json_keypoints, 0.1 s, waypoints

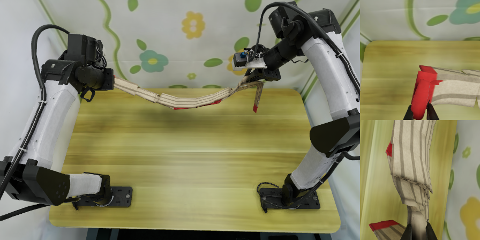R 316 -167 287, 14 44 -89, 97 12 21, 12. L 322 304 265, 59 0 -80, 0 -100 0, 12. Camera -165 33 837, 51 3 -86, 2 -100 -2
{"right": {"points": [299.3, -220.2, 393.8, 300.6, -169.1, 284.1, 331.6, -165.2, 290.9]}, "left": {"points": [250.3, 304.0, 361.7, 321.5, 288.1, 265.1, 321.6, 320.0, 265.2]}}

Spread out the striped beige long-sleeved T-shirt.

{"right": {"points": [296.6, -219.9, 397.5, 304.8, -166.1, 290.1, 324.1, -163.6, 294.7]}, "left": {"points": [249.0, 303.5, 364.4, 321.5, 293.3, 268.7, 321.5, 313.3, 268.7]}}
